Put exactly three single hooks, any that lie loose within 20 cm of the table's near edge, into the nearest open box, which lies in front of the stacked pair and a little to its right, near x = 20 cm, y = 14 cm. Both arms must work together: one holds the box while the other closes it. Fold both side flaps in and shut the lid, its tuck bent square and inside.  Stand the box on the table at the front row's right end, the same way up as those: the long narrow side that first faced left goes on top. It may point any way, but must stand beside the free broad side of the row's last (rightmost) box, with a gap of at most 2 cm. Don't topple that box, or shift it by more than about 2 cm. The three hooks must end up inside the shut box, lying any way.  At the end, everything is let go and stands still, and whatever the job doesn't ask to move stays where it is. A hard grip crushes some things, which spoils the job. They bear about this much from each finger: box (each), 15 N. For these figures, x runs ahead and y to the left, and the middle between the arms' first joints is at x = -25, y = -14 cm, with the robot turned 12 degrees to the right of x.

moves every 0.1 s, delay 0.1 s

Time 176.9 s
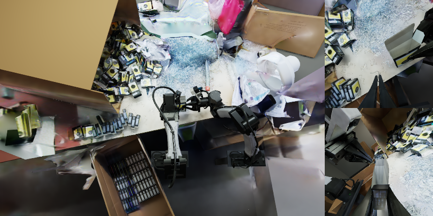C575 R529829339401502488492558581023 L511822334503590543591515462002

L521476517512471489499
L521478518513471490499
L520484517514470491499
L518490514512471492499
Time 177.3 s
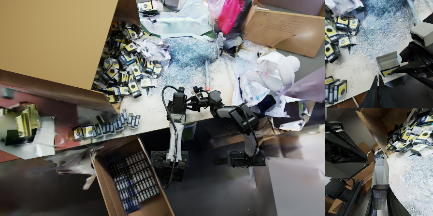C575 R529829339401502488492558581023 L522816339504584554598507483001

L508498508507475494499
L500507507504480497499
L497511510502485499499
L498514510501489500499
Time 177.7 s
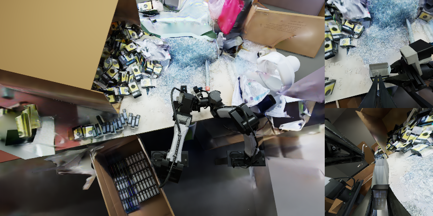C575 R529829339401502488491558581023 L527814342500578563600500501002

L498516509499491501499
L497513506499493501499
L497513504499494502499
L496514502499495502499
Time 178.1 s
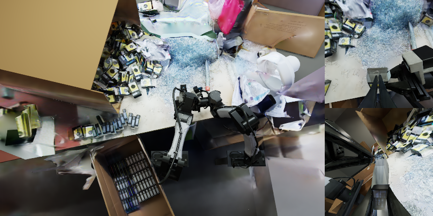C575 R529829339401502488491558581023 L528816345497577564600498506002

L497516502498496503499
L496516502498496503499
L497513502498496503499
L496511501498496502499
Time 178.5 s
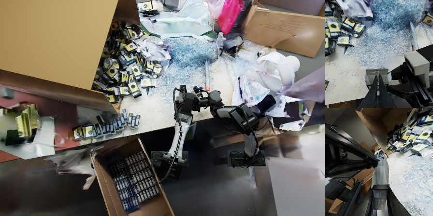C575 R529830339401502488491558581023 L528819345497577564600498507002

L496508501498497502499
L496508501498497502499
L496507501499497502499
L496507501499497502499
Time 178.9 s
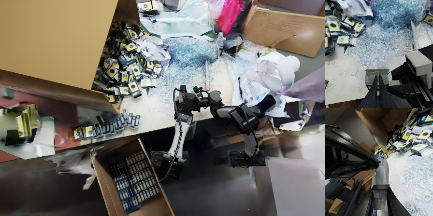C575 R529830339401502488491558581023 L528820345497577564600498508002

L497506501499497502499
L498503501
hold
hold
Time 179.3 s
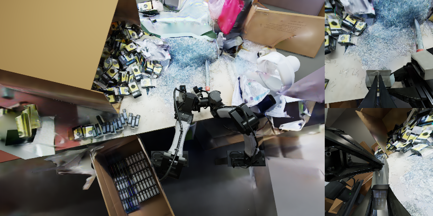C575 R529830339401502488491558581023 L527822345494578563599500510002

hold
hold
L501500500500500500520
L500500500500500500520
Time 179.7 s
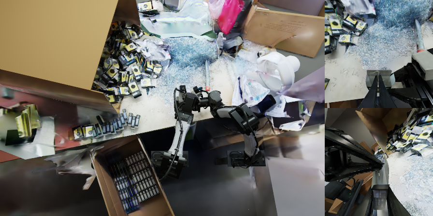C575 R529830339401502488491558581023 L527821345493577563599500511005

L500500501500500500513
hold
hold
hold
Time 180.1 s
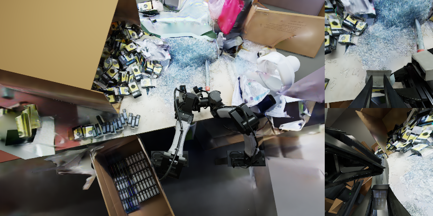C575 R529830339401502488491558581023 L527822345493578563599500511021

L494489490
L488479480
L476479477500501500500
L467482482
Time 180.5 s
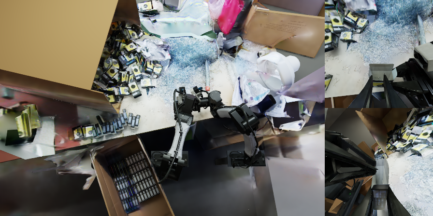C575 R529830339401502488491558581023 L525820341492579561599501511021

L466493485500503499500
L469508481492507500500
L471517479486511501500
L481515484488511500500
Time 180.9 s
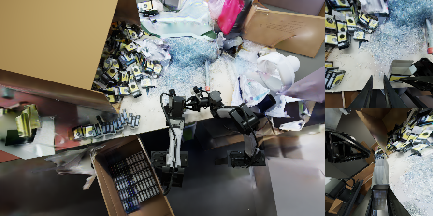C575 R529830339401502488491558581023 L511818337490580559599502515021

L483516486487513500500
L480518485484514500500
L482513489487512500500
L481508493489513500500
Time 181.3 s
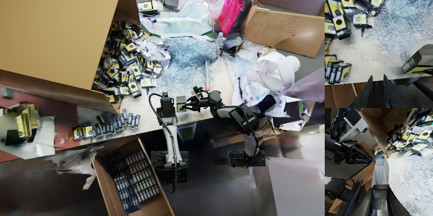C575 R529830339401502488491558581023 L502826330492590543600505509021

L477506493489513500500
L480504495491512500500
L479506494490513500500
L475507493489513500500
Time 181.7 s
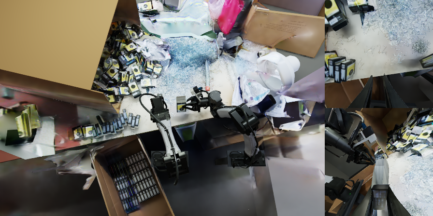C575 R529830339401502488491558581023 L494832325494596528600506501021

L478505495491511500500
L477507494489511500500
L472508492488511501500
L474507494490509502500
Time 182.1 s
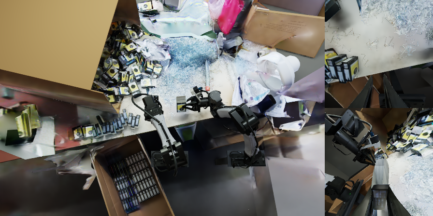C575 R529830339401502488491558581023 L487837322497599514600504492021

L475513494491509502500
L477516496493508502500
L478517495493507501500
L483517499497505501500
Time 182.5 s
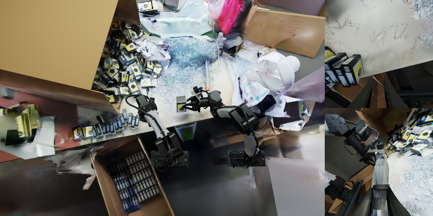C575 R529830339401502488491558581023 L480844319497600501599503485021

L488516502499504501500
L493516500
L497517496
L498515494
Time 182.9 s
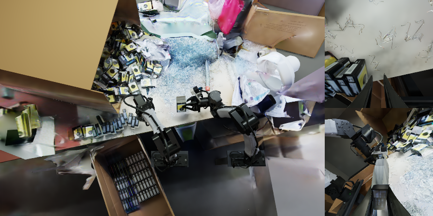C575 R529830339401502488492558581023 L476849320494600501598506482021

L498513495
L498512495
L499512495
L499511495
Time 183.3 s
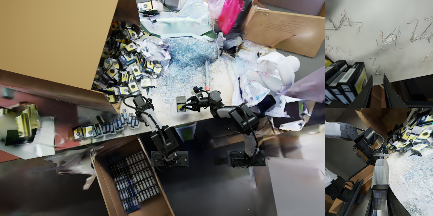C575 R529830339401502488492558581023 L475852320494600501598506482021

L499510495
L499508495
L500505494
L501504495
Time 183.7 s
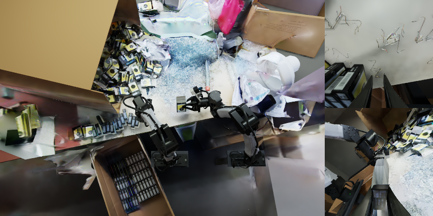C575 R529830339401502488492558581023 L474855320495600500598505482021

L501503495
L501503495
L501503496
L500502497
L501501498
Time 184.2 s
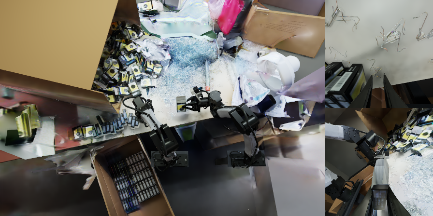C575 R529830339401502488492558581023 L474855319495600500598505481021

hold
hold
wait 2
L500503499501499500500
L498506499501498501500
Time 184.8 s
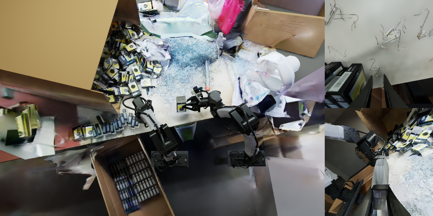C575 R529830339401502488492558581023 L474856319495600499598505481021

L497507498501497502500
L497507498501496503500
L497508497500496504500
L496508497500495504500
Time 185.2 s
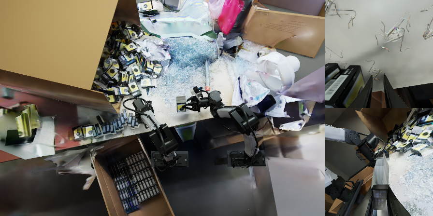C575 R529830339401502488492558581023 L474858318494600501598506482021

L496505497500496503500
L496505497499496503500
L496505498499497503479
L496505498499497503479
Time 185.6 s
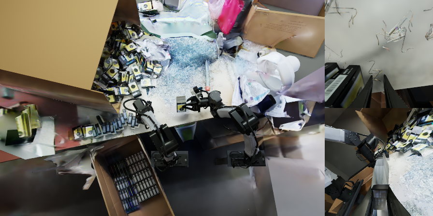C575 R529830339401502488492558581023 L474858318493600502598507484013

L496505497498497503495
L497505496498497502500
L497505496497498502500
L497505496497498502500
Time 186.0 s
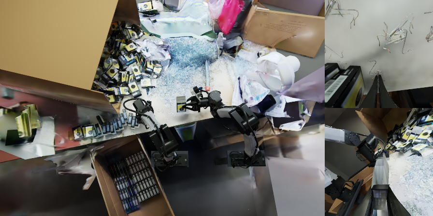C575 R529830339401502488492558581023 L474859319493600503599507484001

L496501498499498503500
L495497499500498504500
L494494500502498505500
L493490502503498506500
L492486503504498506500
L492483505505498506500
L494484505505498505500
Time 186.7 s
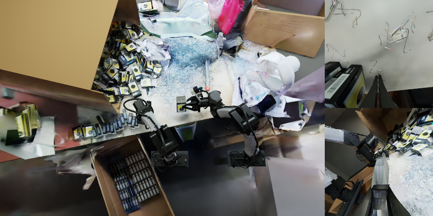C575 R529830339401502488492558581023 L473858319491600504598510485001

L495487504504498504500
L495490503503498504500
L495491503503498504500
L496491503503498503500
L496491503503498503500
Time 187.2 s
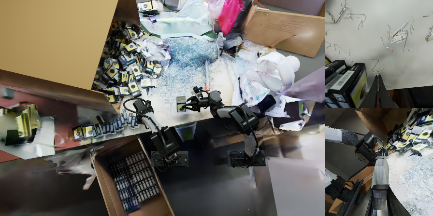C575 R529830339401502488492558581023 L473856319489599505598511485001

L497493502502498503500
L498496501
L499498501
hold
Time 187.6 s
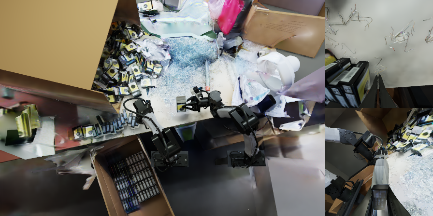C575 R529830339401502488492558581023 L472854319487599507598514487001

hold
hold
L506484504506500503500
L513469507511500506500
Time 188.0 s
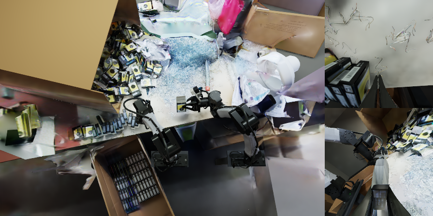C575 R529830339401502488492558581023 L472854319486599507598515488001

L527459513514499504500
L538460516513498499500
L547466516511496494500
L549465520512494492500
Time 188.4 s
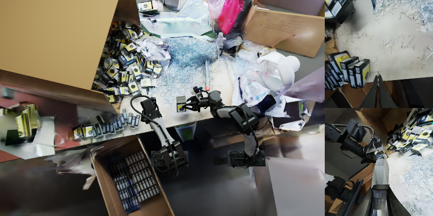C575 R529830339401502488492558581023 L480841323481596522597522489001

L550460524514493491500
L550455528516492490500
L551455527515492489500
L552455526515492489500
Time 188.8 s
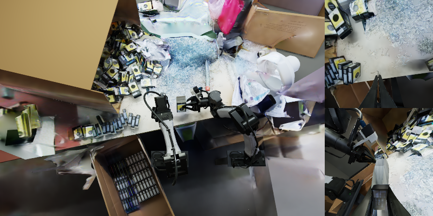C575 R529830339401502488492558581023 L496830329486593534598517495001

L548462523514492490500
L542469520513491491500
L533475516511491493500
L532481518514491494500
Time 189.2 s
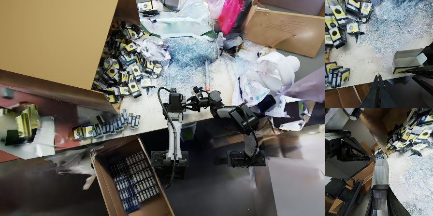C575 R529830339401502488492558581023 L513820335493589546600508500001

L531484519516492495500
L528490514514492495500
L516501505506493497500
L508510505502494499500
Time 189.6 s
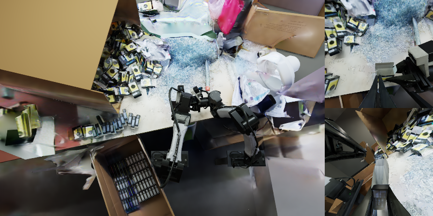C575 R529830339401502488492558581023 L524814341496579561600501506001

L506512508501496500500
L506515508
L505518507498499502500
L504517505498499502500
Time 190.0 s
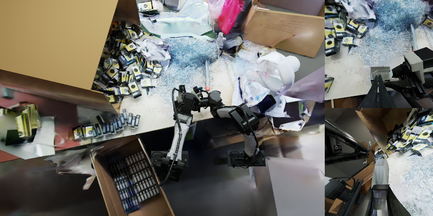C575 R529830339401502488492558581023 L526815344495576564600498510001

L503517502498499502500
L502517501497500502500
L501519501496500502500
L501519501496500502500
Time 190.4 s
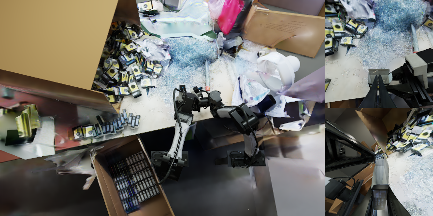C575 R529830339401502488492558581023 L527817345495576565599498511001

L501517500497500502500
L501513499497500502500
L501511499497501502500
L501509499497501502500
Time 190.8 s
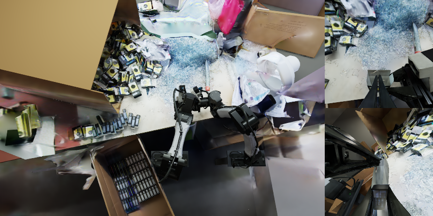C575 R529830339401502488492558581023 L527820346494576565599498511001

L501509499497501502500
L501509500497501502500
L501508499497501502500
L501506499
L500503500
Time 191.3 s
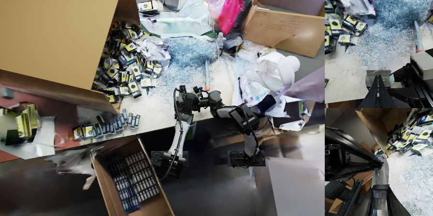C575 R529830339401502488492558581023 L527821345494577563599499511001

L500502500
hold
hold
hold
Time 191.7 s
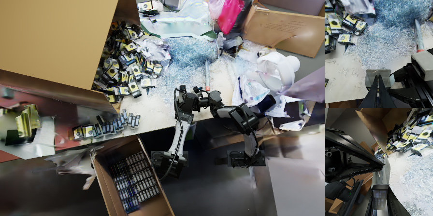C575 R529830339401502488492558581023 L527822345493577563599500511001

L500500500500500500515
L500500500500500500515
L500500500500500500510
hold
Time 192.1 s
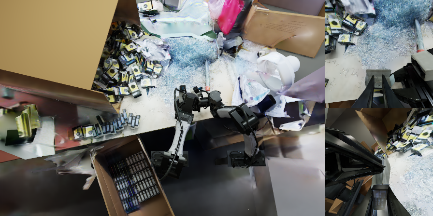C575 R529830339401502488492558581023 L527822345493577563599500511015

hold
hold
L496490490
L491479480
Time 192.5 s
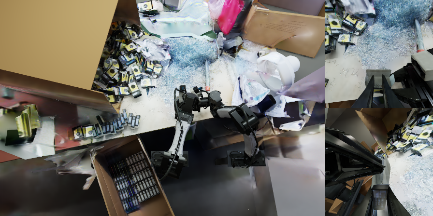C575 R529830339401502488492558581023 L527822345493578562599500511015

L478478478
L468479483503500499500
L467489486
L469504485494504499500
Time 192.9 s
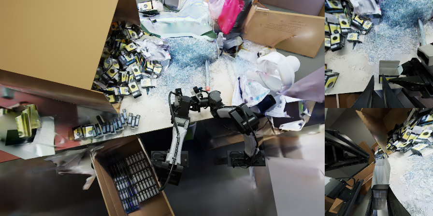C575 R529830338401502488491558581023 L519817339491578562599501513015

L469511486489506499500
L477510489490507499500
L480512492489508499500
L477513494487508499500
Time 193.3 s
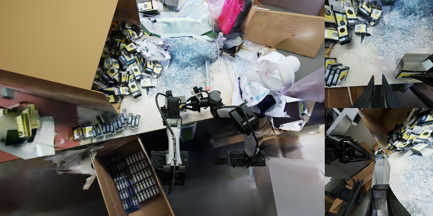C575 R529830338401502488491558581023 L507822334489585552599505513015

L480509497489507499500
L478504500490507499500
L475502501490507499500
L477501502492506499500
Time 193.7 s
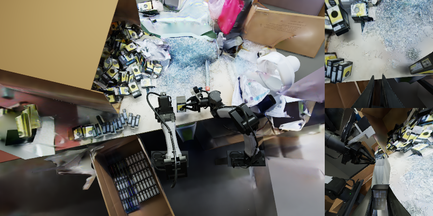C575 R529830338401502488491558581023 L499830329491593535599507508015

L476504502491506500500
L472505501490506500500
L475503502492505500500
L472505500491505501500
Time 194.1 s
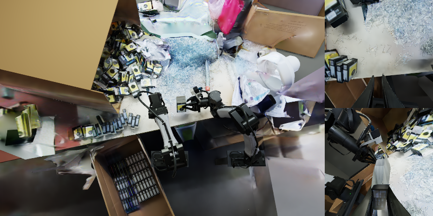C575 R529830338401502488491558581023 L490835327492598519600508503015

L468506500489505502500
L470504501491504502500
L472511501492504502500
L473514502494503502500
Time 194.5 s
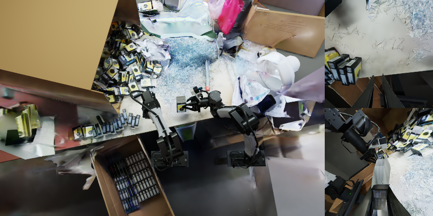C575 R529830338401502488491558581023 L483841325493600505600508498015

L475516502495502502500
L479515506
L484512508502500502500
L488512505
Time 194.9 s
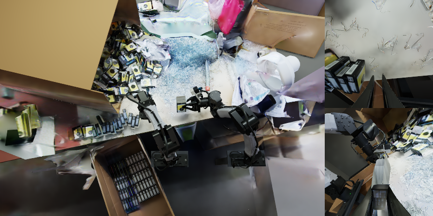C575 R529830338401502488491558581023 L477848324491600498599509494015

L492513501
L494513498
L495511498
L495510499
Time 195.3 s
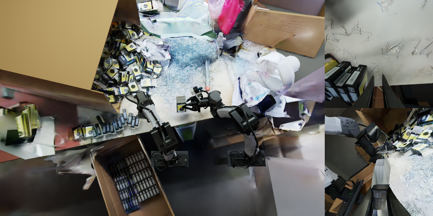C575 R529830338401502488491558581023 L475852325490600499599510494015

L495509499
L495509499
L495508498
L496506498
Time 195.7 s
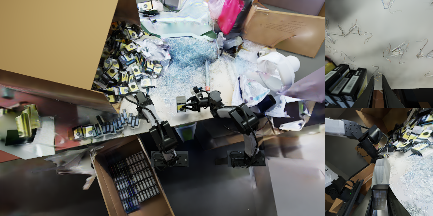C575 R529830338401502488491558581023 L474854326490600499599510494015

L497503498
L497502499
L497502499
L497502499
L497501499
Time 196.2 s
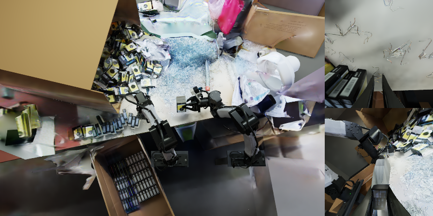C575 R529830338401502488491558581023 L474855325490600499599510494015

L498501499
hold
hold
hold
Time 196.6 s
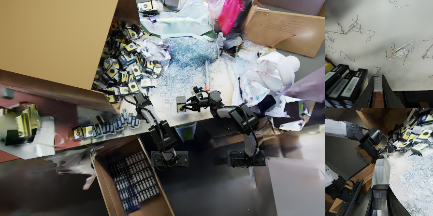C575 R529830338401502488491558581023 L473856325490600499599510495015

hold
L500503501500501500500
L499506501500502500500
L499508499500503500500
L499508498500504500500
L499508498500504499500
